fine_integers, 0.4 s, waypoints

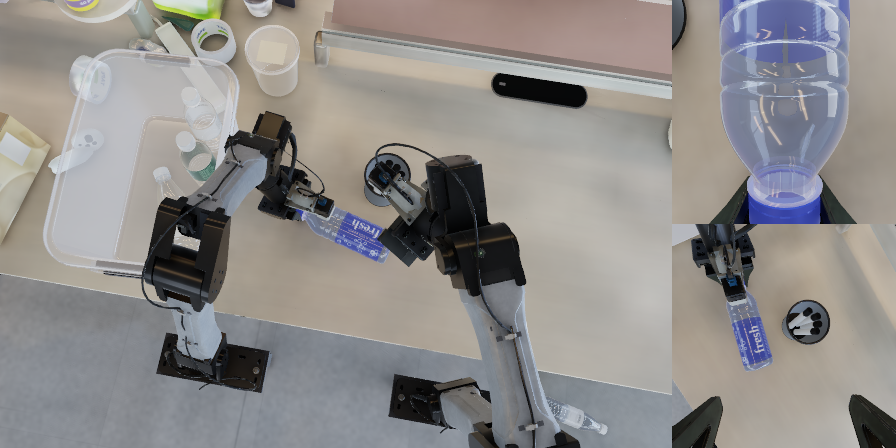R 295 -79 270, 39 32 -86, 84 -51 18, 92. L 331 117 28, -12 -41 -90, -97 25 1, 40. Camera 60 -4 1064, 24 4 -97, 17 -98 0
29528,-7912,26970,-25414,-15054,-7862,9185,33052,11675,2767,16903,-21884,3685,3983

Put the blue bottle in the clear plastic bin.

29523,-7914,26967,-25411,-15062,-7845,9220,33417,11575,4903,16916,-22136,3744,2904
